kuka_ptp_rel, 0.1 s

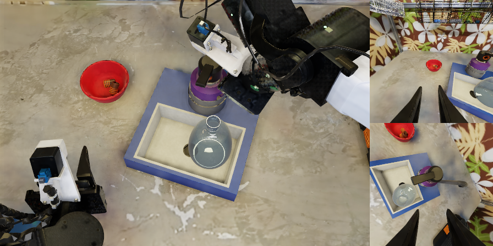R joints 35 93 91 -58 11 -24, 346 -96 217, 49 11 -86, 74 -57 35, 49. L joints -67 52 18 6 -70 -27, 231 175 170, 98 9 -17, 9 -100 0, 30. Camera 4 0 696, 48 0 -88, 0 -100 0

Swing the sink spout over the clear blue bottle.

R: PTP_REL {A1 -1.50, A2 1.53, A3 2.26, A4 -0.89, A5 -0.65, A6 -2.86}
R: GRIP(49.8)
L: GRIP(30.4)
